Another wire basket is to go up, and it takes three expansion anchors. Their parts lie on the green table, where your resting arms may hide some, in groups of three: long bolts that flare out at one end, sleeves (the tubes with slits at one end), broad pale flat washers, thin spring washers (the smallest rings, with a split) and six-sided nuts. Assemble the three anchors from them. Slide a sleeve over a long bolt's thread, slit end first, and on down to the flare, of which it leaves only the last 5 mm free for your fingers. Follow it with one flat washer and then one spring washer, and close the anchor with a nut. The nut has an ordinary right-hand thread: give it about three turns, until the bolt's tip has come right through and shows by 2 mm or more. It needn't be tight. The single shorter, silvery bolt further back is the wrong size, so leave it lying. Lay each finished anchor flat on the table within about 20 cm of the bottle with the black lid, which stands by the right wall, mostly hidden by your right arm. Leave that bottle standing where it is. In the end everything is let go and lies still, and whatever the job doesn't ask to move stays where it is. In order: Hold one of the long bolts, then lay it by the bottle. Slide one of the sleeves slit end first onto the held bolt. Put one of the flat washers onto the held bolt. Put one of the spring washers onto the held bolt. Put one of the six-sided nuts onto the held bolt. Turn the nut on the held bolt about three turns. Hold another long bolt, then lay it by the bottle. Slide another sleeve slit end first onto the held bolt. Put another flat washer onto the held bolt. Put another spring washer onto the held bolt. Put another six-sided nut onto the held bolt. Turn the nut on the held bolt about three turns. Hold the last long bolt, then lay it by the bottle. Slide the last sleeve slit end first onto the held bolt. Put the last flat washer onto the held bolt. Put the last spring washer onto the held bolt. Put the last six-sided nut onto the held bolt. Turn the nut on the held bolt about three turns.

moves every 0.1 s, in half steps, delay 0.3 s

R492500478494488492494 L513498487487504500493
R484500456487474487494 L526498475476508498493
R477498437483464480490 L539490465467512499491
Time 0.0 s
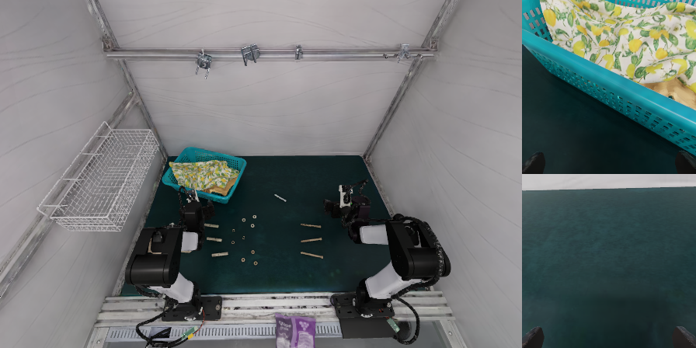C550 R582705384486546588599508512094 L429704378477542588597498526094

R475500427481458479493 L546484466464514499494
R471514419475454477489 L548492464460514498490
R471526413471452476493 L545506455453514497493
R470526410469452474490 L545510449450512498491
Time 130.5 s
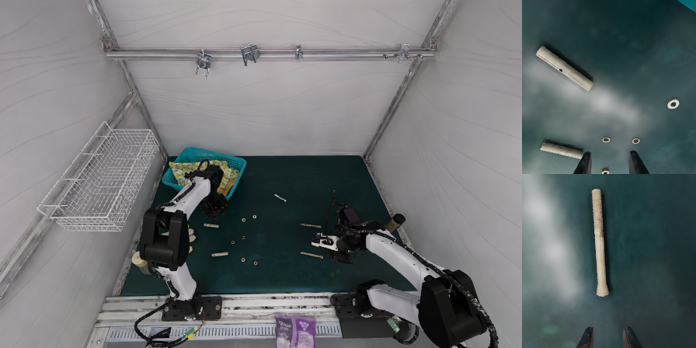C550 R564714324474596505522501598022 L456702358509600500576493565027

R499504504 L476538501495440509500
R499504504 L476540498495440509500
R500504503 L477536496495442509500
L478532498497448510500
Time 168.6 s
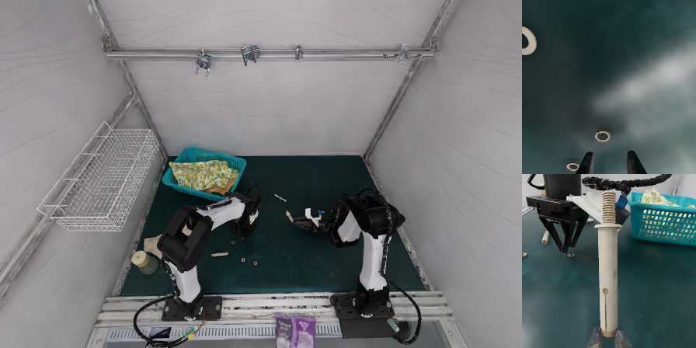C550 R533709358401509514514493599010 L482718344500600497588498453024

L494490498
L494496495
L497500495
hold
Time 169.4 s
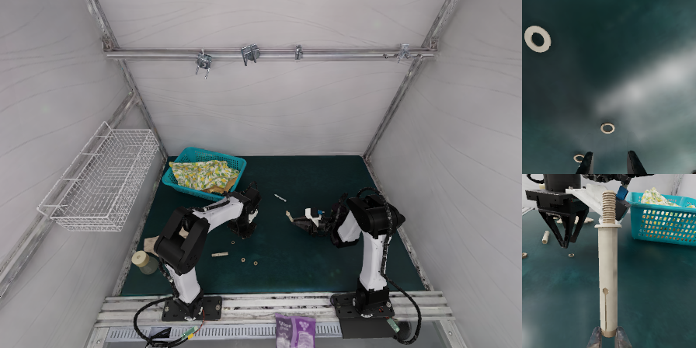C550 R533709358401509514514493599010 L481715344500600499588499452024

L499520502
L499526504
L501528508
L502528510
L502528507
L503532505
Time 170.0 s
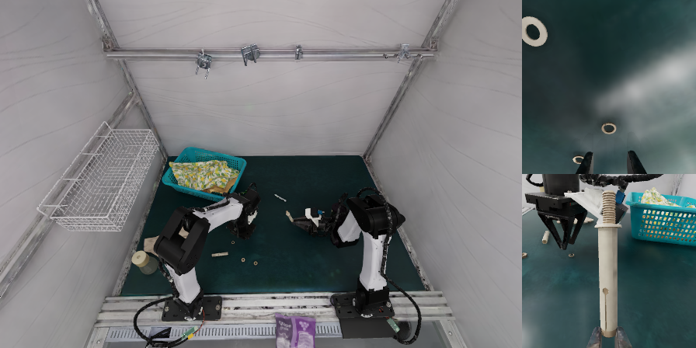C550 R533709358401509514514493599010 L480717344500600499588499452024

L502534504
L502534504
L502528504
L502522504
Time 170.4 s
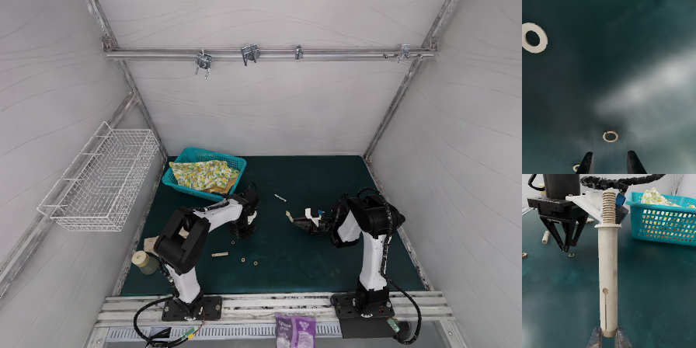C550 R533709358401509514514493599010 L480719344501600500588499452024

L502518504
L500518503
L500518503
L502516501
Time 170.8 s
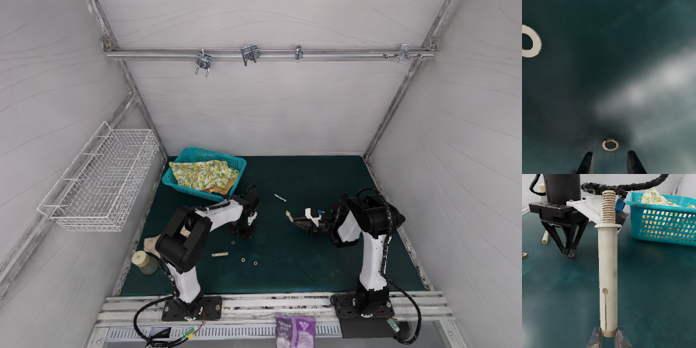C550 R533709358401509514514493599010 L480720345501600500588499452024

L502510501
hold
L502504501500502500476
L500504500500502500476
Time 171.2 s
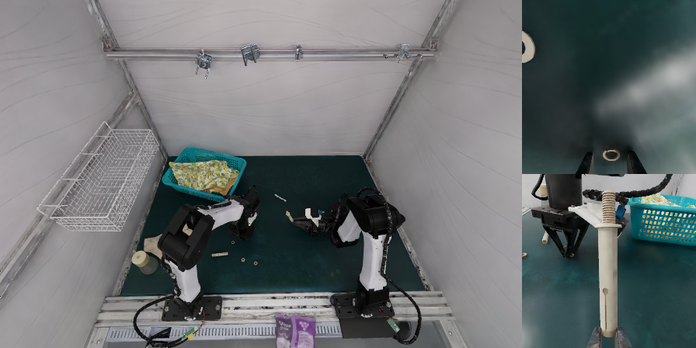C550 R533709358401509514514493599010 L480722345500600499588499452024

L501504498499500502490
L501502498499500502490
L500504497499500502490
L500504497
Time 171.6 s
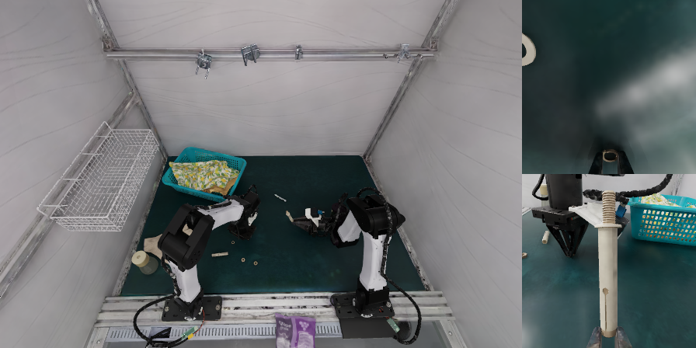C550 R533709358401509514514493599010 L480722345501600500588499452011

L501502498
L501502498
L500504497
L500504497
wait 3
L514462501498500496490
L529420506499502492490
L554386513500502484490
L574364517502502476490
L583358509502504473490
L585360498499504470490
L586362496499502470490
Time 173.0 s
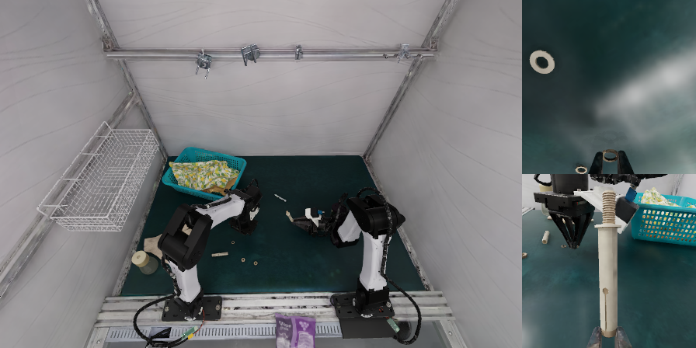C550 R533709358401509514514493599010 L485711350505600501587497451011

L588368495496502471490
L589400496493502474490
L591434497491502477490
L586464496490502481490
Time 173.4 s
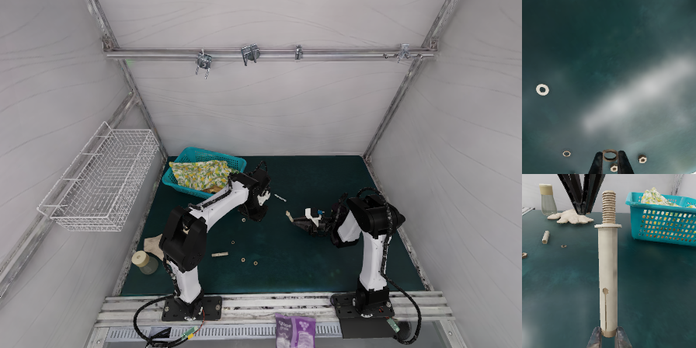C550 R533709358401509514514493599010 L498690354519598505585486448011

L563476493492502485490
L561476496494500485490
L558476499497500485490
L563478503498500483490
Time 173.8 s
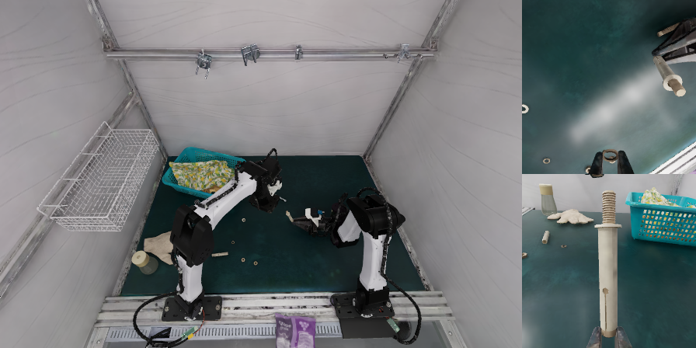C550 R533709358401509514514493599010 L510684356527596503582479447011

L560482500499502486490
L554482501499500486490
L549478504501500486490
L538478501501500486490
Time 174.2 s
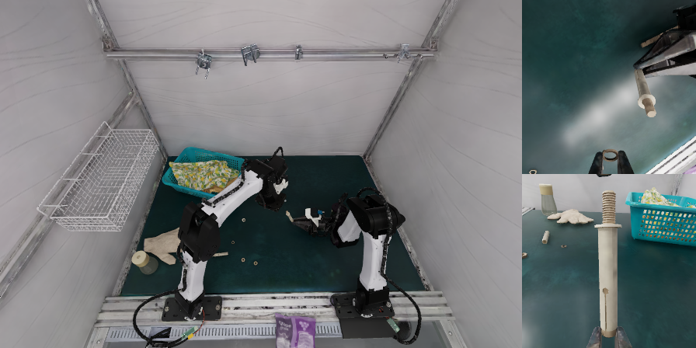C550 R533709358401509514514493599010 L516684357530595501581475448011

L535482498502500488490
L534486497502502488490
L535492495502502488490
L535496495502502488490
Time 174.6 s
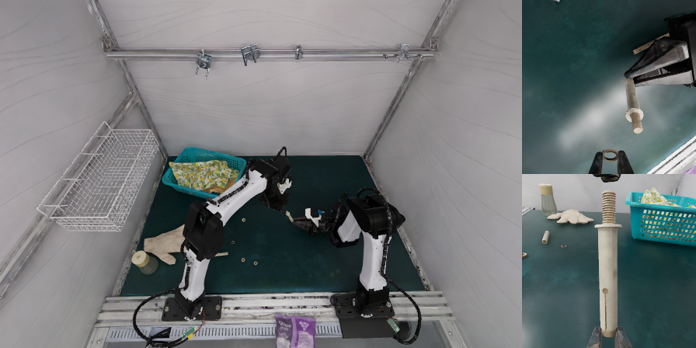C550 R533709358401509514514493599010 L519685358531595501581474448011

L534496494500500490490
L528496492499500492490
L525496492498500493490
L522494492498502493490
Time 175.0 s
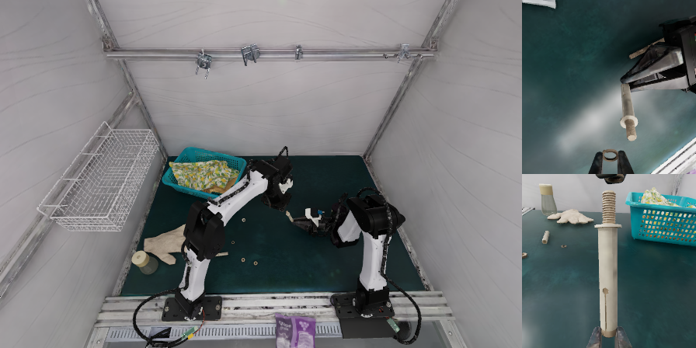C550 R533709358401509514514493599010 L521685358533594502581473448011

L520494491498502493490
L520492491498502493490
L520490491499502492490
L518490494501502493490
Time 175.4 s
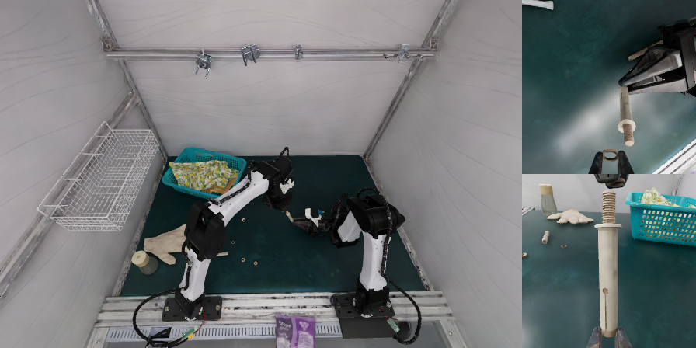C550 R533709358401509514514493599010 L521686358533594502581473448011

L514492496
L506494499
L502494501
L500494500
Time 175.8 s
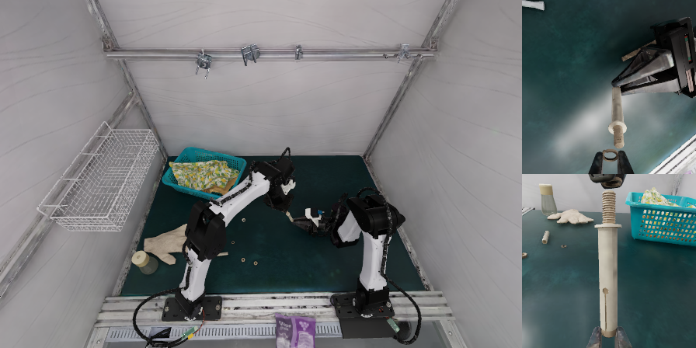C550 R533709358401509514513493599010 L524685357535594501580471447011

L497496500
L497496500
L497496500
L497496500
L498496499
L498496499
L497496500
L497496500
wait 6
L501500496
L505504494
L505506497
L508508499
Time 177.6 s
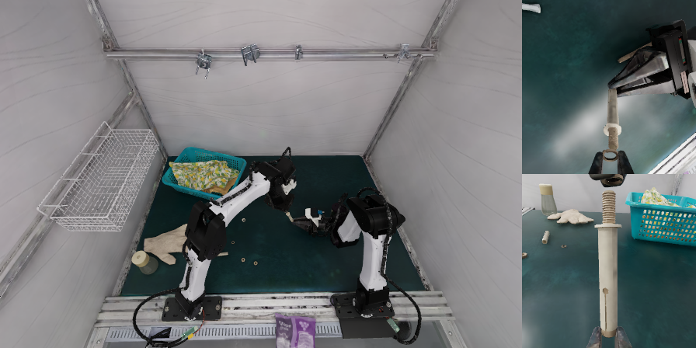C550 R533709358401509514513493599010 L524685357536593501580470447011

L507506501
L507504501
L507500501
L506500499
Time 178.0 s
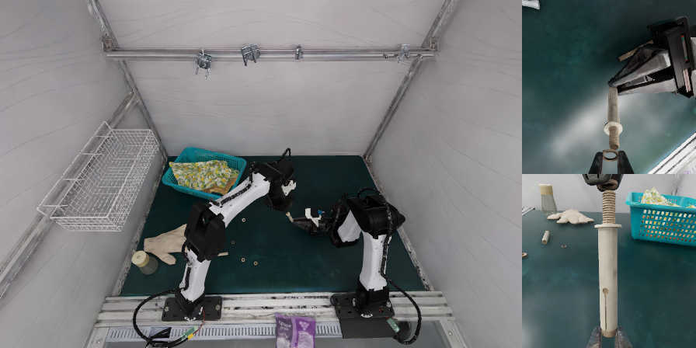C550 R533709358401509514513493599010 L524686356536593501580470448011

L506500499
L506500499
L506500499
hold
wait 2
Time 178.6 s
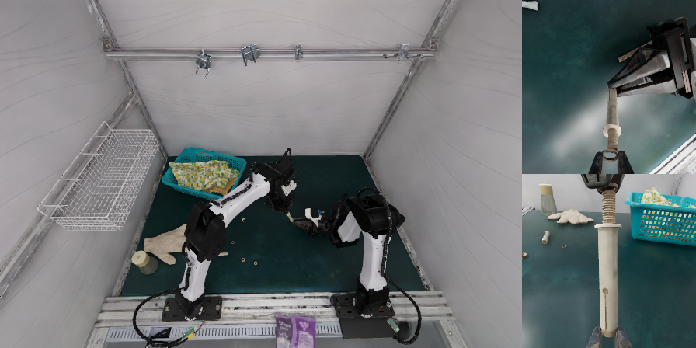C550 R533709358401509514513493599010 L524686356536593501579470447011

hold
L500502503
hold
L503506503
L506510502
L506514502
L506518499
L503518500
L501516498
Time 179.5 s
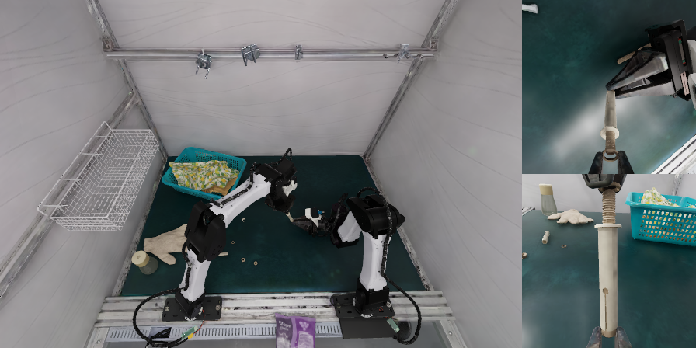C550 R533709358401509514513493599010 L525686357537593502579470447011

L501512498
L501512498
L501514498
L501512498
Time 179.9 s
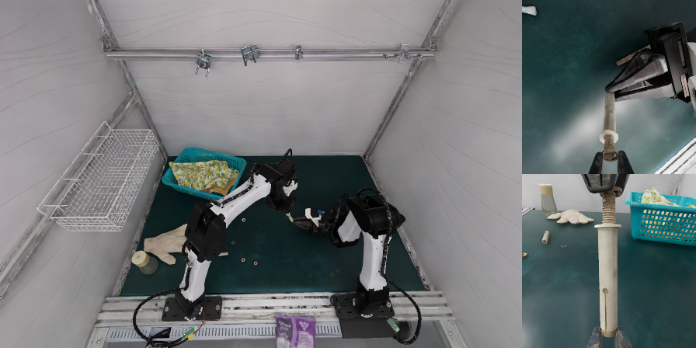C550 R533709358401509514514494599010 L525687357536593503580470447011

L501512498
L501510498
L501510498
L501510498
L501510498
L501508498
L502506501
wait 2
L500496500
L500496500
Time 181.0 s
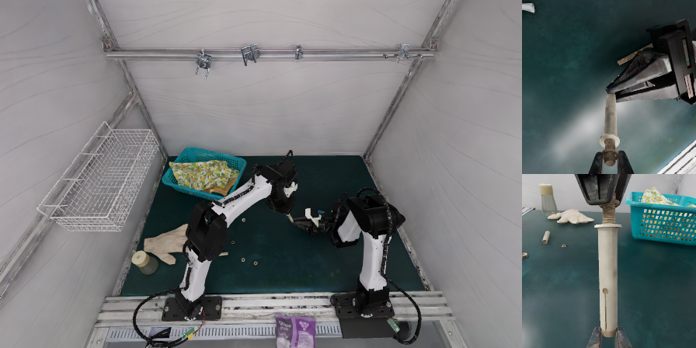C550 R533709358401509514513494599010 L525688357536593502580471447011

L500496500
L500496500
L500496500
L499496502
L499496502
L499496502
L499496502
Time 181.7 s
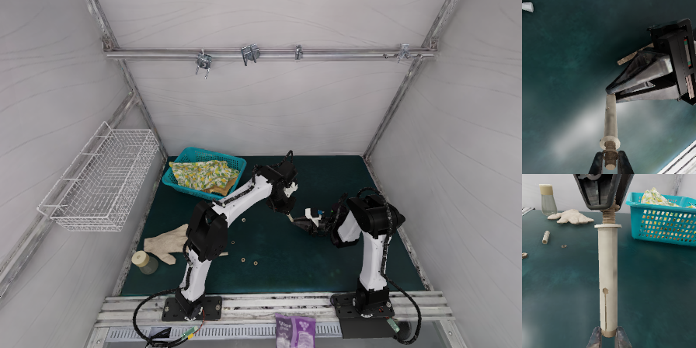C550 R533708358401509514513493599010 L525688356536593502579470447011

L499496502
hold
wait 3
L500500500500500500514
L500500500500500500514
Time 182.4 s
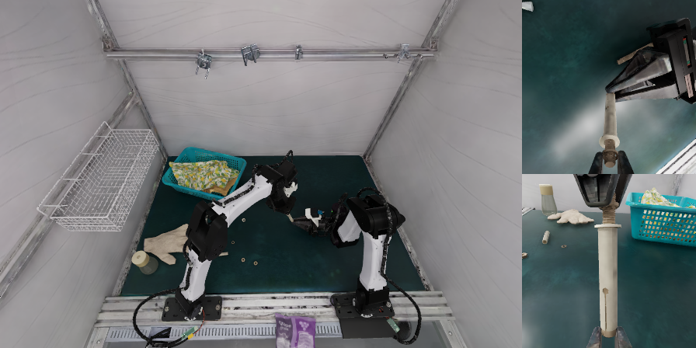C550 R533708358401509514513493599010 L525688356536593502579470447011

L500500500500500500512
hold
hold
hold
L497490500
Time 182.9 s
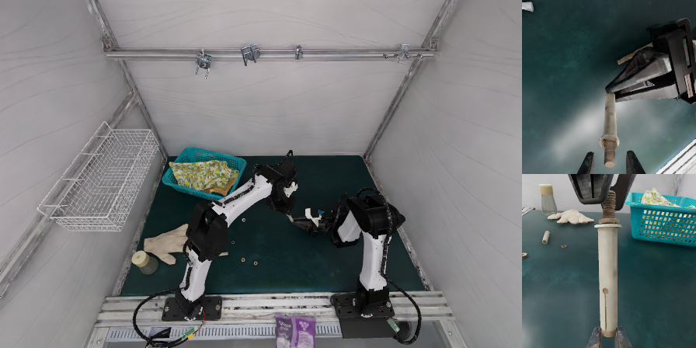C550 R533708358401509514513493599010 L525688356536593502579470447023

L493480499
L490472500
L487472497
L483470496
L480468496
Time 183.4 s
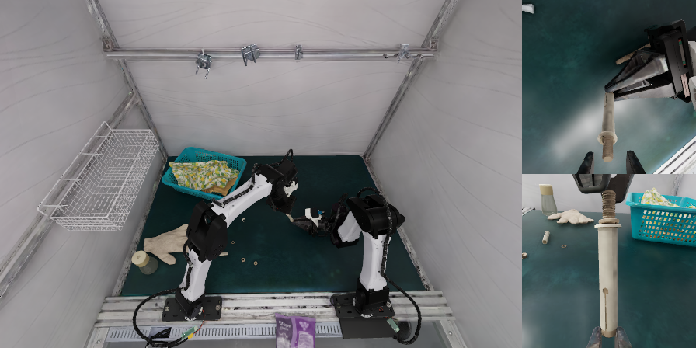C550 R533708358401509514513493599010 L526686356536593502579470447023

L464478475498498506500
L450488451498496512500
L441494436499496514500
L437498429503494515500
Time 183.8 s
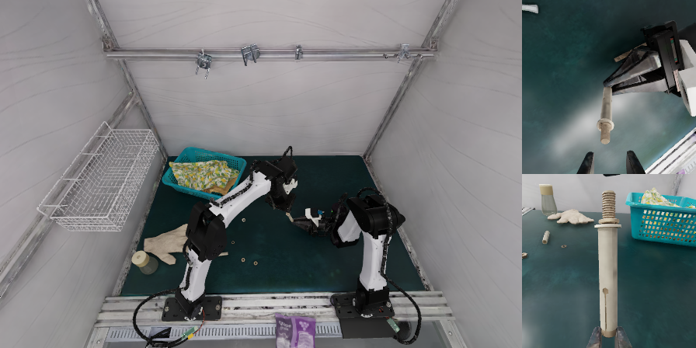C550 R533708358401509514513493599010 L524683356536593501580470448023

L442508432506494515500
L449520437506494515500
L454532446506492515500
L456542453506490515500
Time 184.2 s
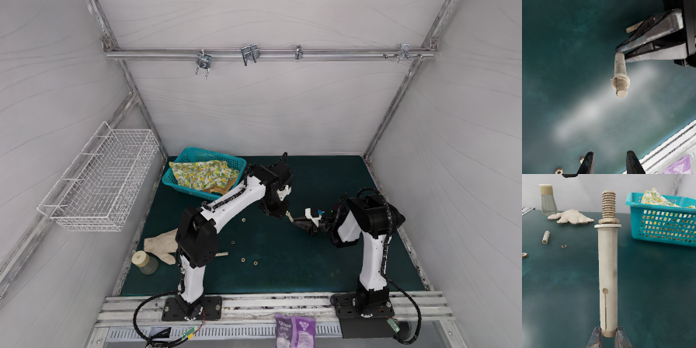C550 R533708358401509514513493599010 L515685346528596498583475450023

L458542457506492515500
L458546457507492514500
L459550458508492515500
L461550460508492515500
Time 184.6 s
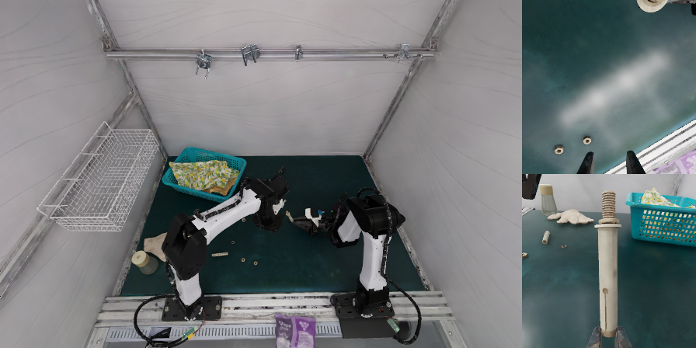C550 R533708358401509514513493599010 L508692336519598496586481453023

L462552461508492515500
L462552464508490512500
L461550465508490512500
L471532479508492509500
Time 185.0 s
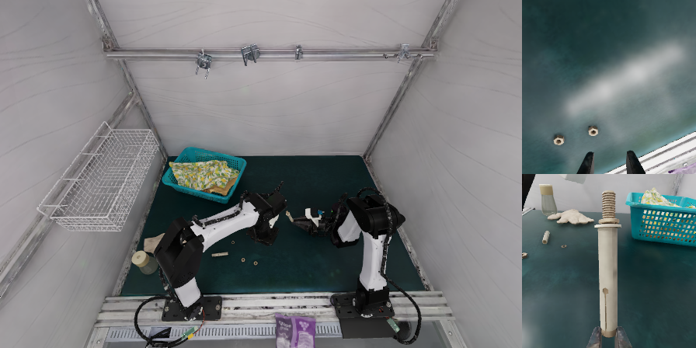C550 R533708358401509514513493599010 L503701328512599496589488455023

L477524484509494508500
L479522485509496508500
L473526480506496508500
L473522480505496509500
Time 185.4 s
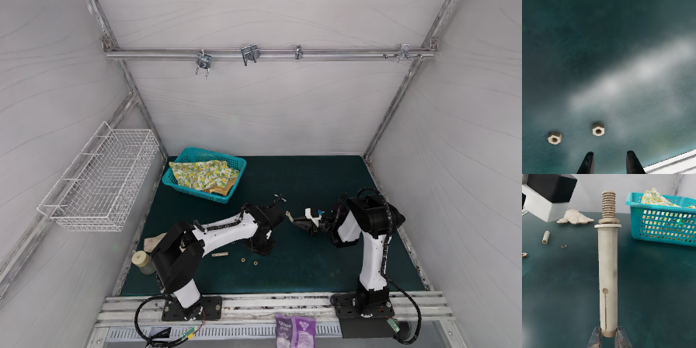C550 R533708358401509514513493599010 L499709323507600497591493459023

L476518485506496508500
L479514488506498508500
L477514487505498507500
L476512488505498507500
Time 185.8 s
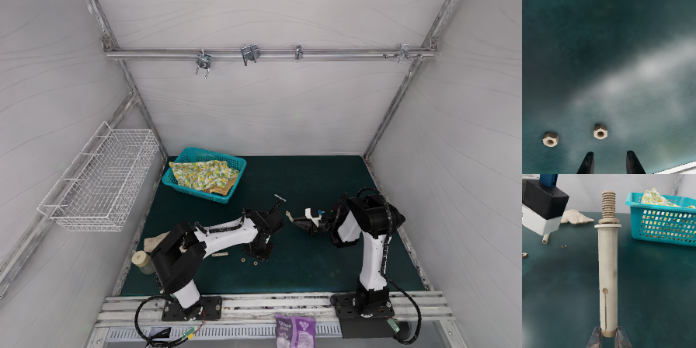C550 R533709358401509514513493599010 L497712320504600497591495460023

L475514487505498507500
L476510488505498507500
L479506491506498505500
L482502493506500505500
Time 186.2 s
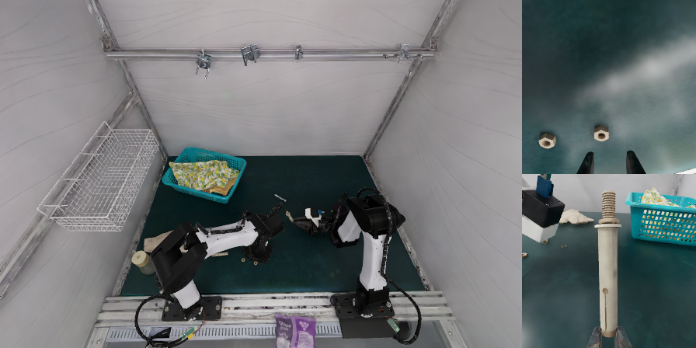C550 R533709358401509514513493599010 L496714319503600497592496461023

L483500496506500505500
L483500496506500505500
L481500495506500505500
L481500495505500504500
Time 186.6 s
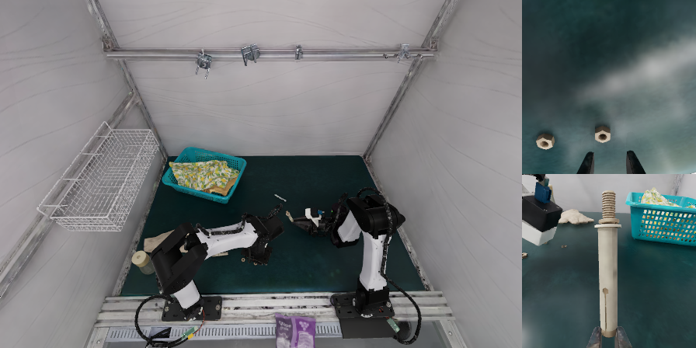C550 R533709358401509514513493599010 L496715319502600497592497461023

L485498496
L490500500
L493500499
L494502498
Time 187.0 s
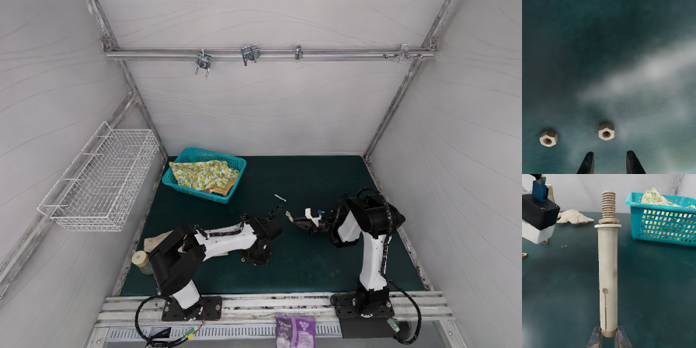C550 R533709358401509514513493599010 L495715318502600499592498461023

hold
hold
hold
L500510497
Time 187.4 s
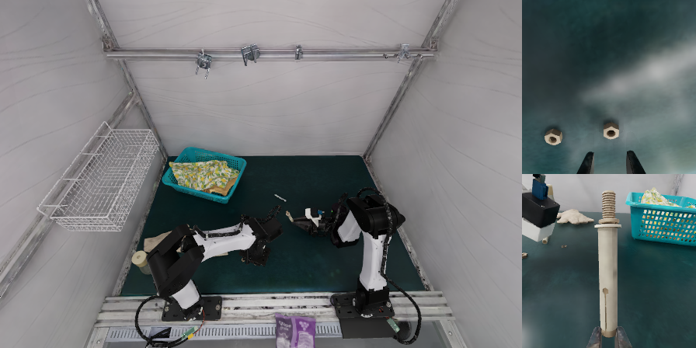C550 R533709358401509514513493599010 L494715318501600500592499461023

L500520497499502502500
L501526498
L506526502
L506528502500504500500
L506526502
L506528502
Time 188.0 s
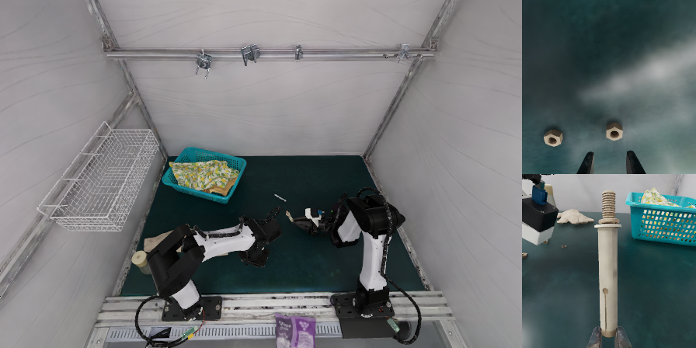C550 R533709358401509514513493599010 L493717318500600500592499461023

L506530502
L504528501
L504522501
L504516501
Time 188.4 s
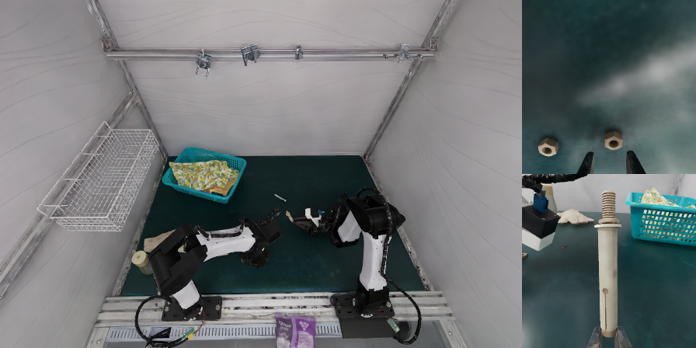C550 R533709358401509514513493599010 L493719318501600500592499461023

L506514502
L503514503
L502514501
L502510501
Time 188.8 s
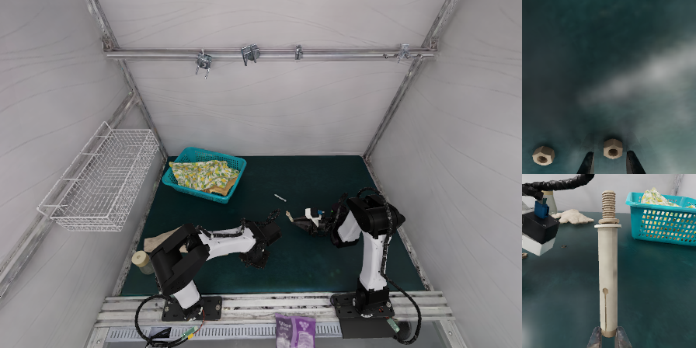C550 R533709358401509514513493599010 L494720318501600500592499461023

L502504501
hold
hold
L502502501500502500476
